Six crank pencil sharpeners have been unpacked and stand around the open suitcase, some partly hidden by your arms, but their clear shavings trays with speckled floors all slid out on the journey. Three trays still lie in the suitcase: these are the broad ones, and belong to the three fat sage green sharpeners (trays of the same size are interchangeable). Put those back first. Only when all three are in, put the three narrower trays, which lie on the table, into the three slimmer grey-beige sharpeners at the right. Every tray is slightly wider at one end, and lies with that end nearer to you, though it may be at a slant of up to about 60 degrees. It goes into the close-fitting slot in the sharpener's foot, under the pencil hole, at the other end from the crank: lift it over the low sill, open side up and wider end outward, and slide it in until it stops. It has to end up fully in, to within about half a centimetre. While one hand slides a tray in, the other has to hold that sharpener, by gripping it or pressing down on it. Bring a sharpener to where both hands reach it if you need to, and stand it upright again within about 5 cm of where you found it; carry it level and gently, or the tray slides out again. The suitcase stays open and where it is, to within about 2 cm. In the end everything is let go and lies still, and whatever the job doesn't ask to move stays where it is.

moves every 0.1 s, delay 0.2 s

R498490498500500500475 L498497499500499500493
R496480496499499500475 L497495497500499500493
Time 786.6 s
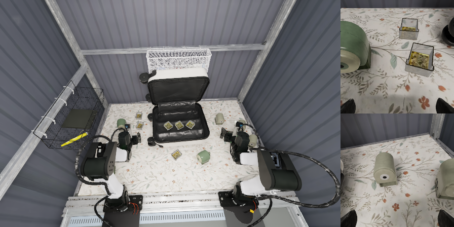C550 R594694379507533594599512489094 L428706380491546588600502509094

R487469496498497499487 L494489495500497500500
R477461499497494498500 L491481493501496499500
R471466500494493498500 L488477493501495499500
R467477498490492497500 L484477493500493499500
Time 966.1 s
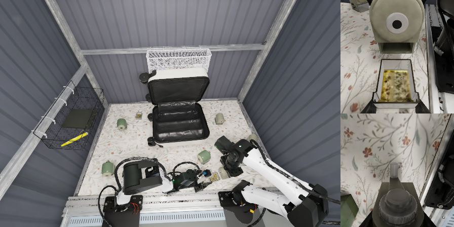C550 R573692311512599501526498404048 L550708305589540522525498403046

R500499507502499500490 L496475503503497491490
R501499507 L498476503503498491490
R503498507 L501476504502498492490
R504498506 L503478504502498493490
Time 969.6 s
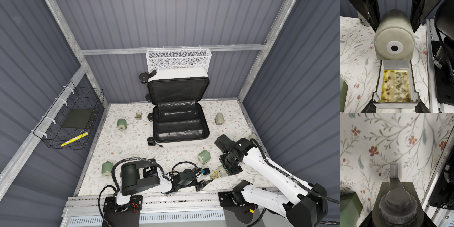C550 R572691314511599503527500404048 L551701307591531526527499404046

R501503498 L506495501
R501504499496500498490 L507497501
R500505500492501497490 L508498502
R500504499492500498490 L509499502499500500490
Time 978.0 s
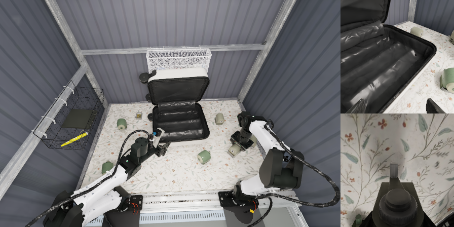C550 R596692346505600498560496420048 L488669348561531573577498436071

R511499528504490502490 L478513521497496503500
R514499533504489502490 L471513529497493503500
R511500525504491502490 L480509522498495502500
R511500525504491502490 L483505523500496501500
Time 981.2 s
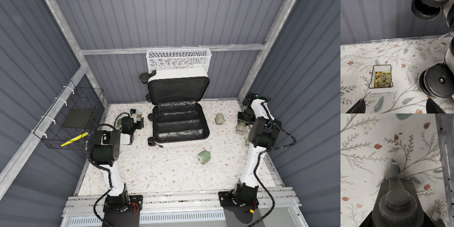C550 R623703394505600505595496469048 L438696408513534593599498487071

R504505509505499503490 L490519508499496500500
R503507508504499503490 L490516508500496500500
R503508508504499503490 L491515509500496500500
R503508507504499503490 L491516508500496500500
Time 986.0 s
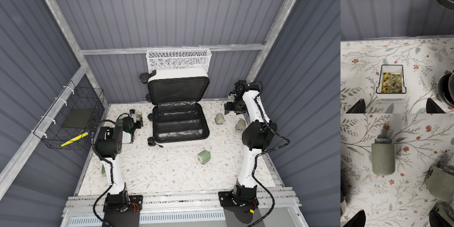C550 R595678398499598518600501501074 L434703413507534594600498494071

R494511508
R496509508
R495511508
R494513507
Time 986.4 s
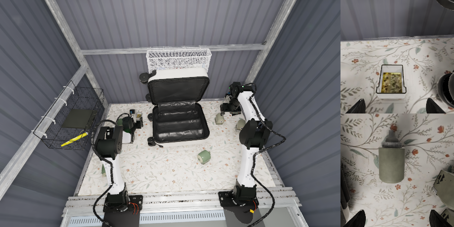C550 R592683400498599516600502500074 L434703413507534594600498494071

R495512507499501499500
R496511507
R496510507
R496506507
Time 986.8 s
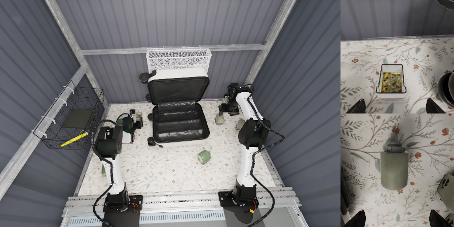C550 R590686402498599516600502500074 L434703413507534594600498494071

R496502506
R497500505
R498500503
R499500502
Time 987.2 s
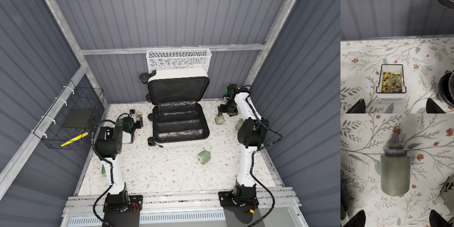C550 R590688403498599515600502500074 L434703413507534594600498494071

R499501502
R499500502
R498500502
hold
hold
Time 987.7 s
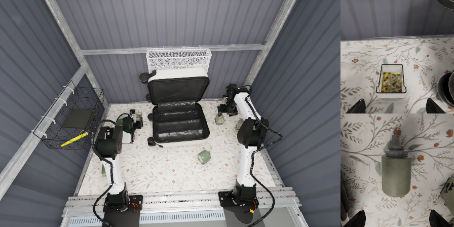C550 R589688403498599516600502500074 L434703413507534594600498494071

R501499502
R501497501
R501497501
R501498501
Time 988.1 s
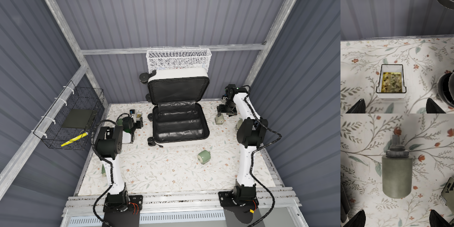C550 R589689403499599515600501499074 L434703413507534594600498494071

R501498501
hold
hold
hold
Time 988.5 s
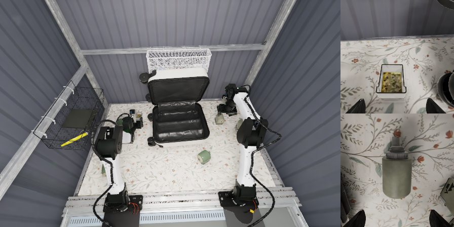C550 R589688404499599516600501499074 L434703413507534594600498494071

R501512505 L499507504500500501493
R500522511499499500500 L497515508500500501493
R501521511 L498512508
R501523513 L498505513503500501500
R501518514 L497492518507500501500
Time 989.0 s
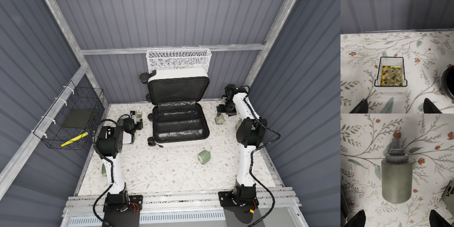C550 R589690404499599516600501499074 L434707412507537593600497494065

R501515516 L497490520508500501500
R501510512 L497489516508499501500
R500510510 L497489514507499501500
R501508509 L497491513506499501500
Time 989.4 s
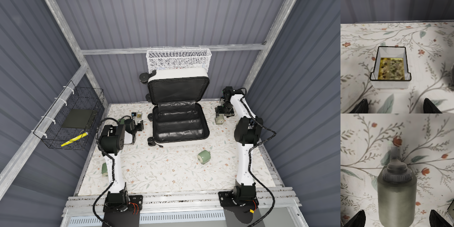C550 R589699408499599514600501499074 L434714414507539592600497494065

R501508510 L497493514505500501500
R501509508 L497495513505500501500
R501508507 L497497511504500501500
R501508507 L497498510503500501500
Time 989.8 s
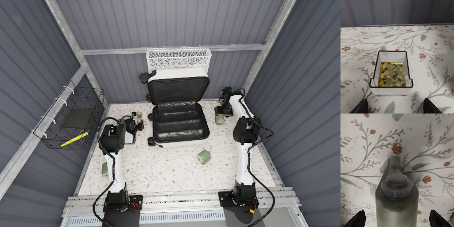C550 R589701411499599515600501499074 L434714416507537593600497494065

R501507508 L497500509
R501506506 L497501508
R501504503 L497501506
R500502501 L497501505
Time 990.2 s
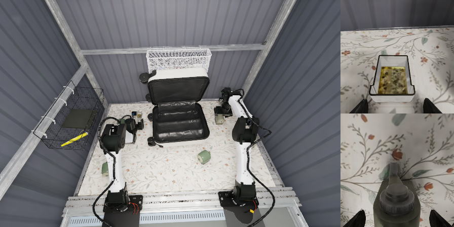C550 R589704413499599515600501499074 L433714418506535594600499494065

L497501504
L497501504
L497501504
L497501503
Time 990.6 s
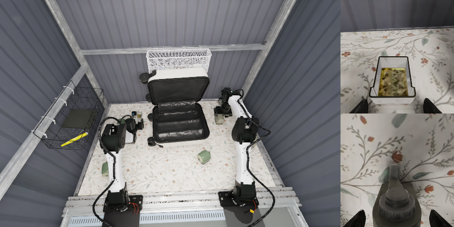C550 R589704413499599515600501499074 L433714418506534594600499494065

L498502501
L499502500
hold
hold
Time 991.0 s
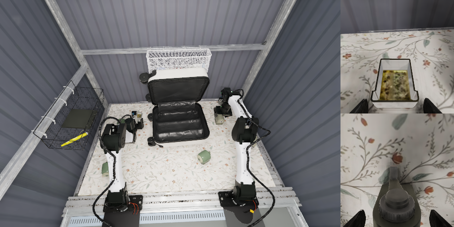C550 R589704414499599516600501499074 L433714419506533594600499494065

hold
hold
hold
hold
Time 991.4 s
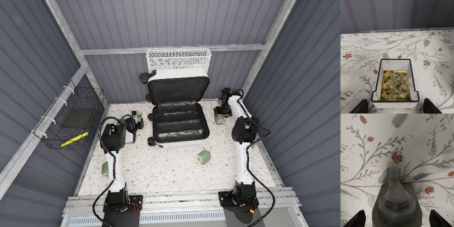C550 R589705413499599515600501500074 L433714419506533594600499494065

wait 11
R500499500501500500493 L499501500499500499493
R500499500501500500493 L499501500499499499493
R501497501501500500486 L501501499499500499486
R501492503502500500486 L503501499500500500486
R501487501502500500486 L505491496500501500486
R500484498502500500486 L508481493500501500486
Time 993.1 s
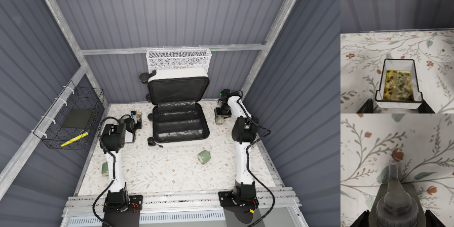C550 R589707412499599513600501500060 L431714419505534594600499495050

R500480490502502500486 L511470485500502500493
R500477483501503500486 L515459477501503500493
R500475478501505500493 L519449475503504501493
R500477479502508500493 L522441476507505501490
